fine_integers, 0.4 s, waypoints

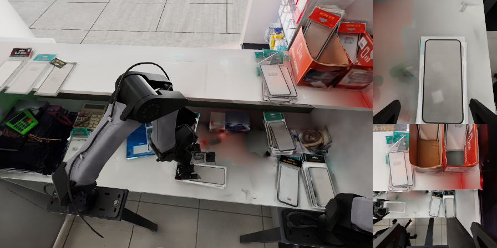R 269 -353 566, 48 -1 -88, -1 -100 1, 92. L 201 13 59, 2 -55 -83, -100 -1 -1, 92. Camera -71 0 804, 53 10 -84, 12 -99 -5
26946,-35285,56577,30344,-113,7791,9200,20068,1320,5912,18956,-18896,5871,9200

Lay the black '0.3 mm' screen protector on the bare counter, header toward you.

26944,-35285,56580,30344,-114,7791,9200,19635,572,5256,18343,-18856,5938,9200
